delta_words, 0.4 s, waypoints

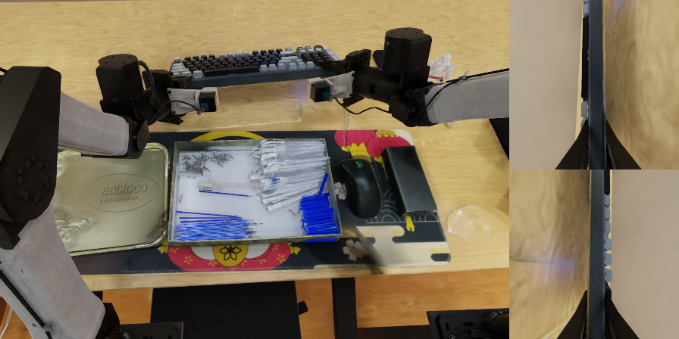R 162 498 510, -61 41 68, -9 -89 46, 19. L -131 502 470, 42 38 82, 7 89 -45, 18. Camera 575, 2 88 47, 100 -2 0

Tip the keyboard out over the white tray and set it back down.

R right 4 down 8 cw 1 close 15 L right 4 down 6 away 2 tipnear 1 tipright 1 close 14
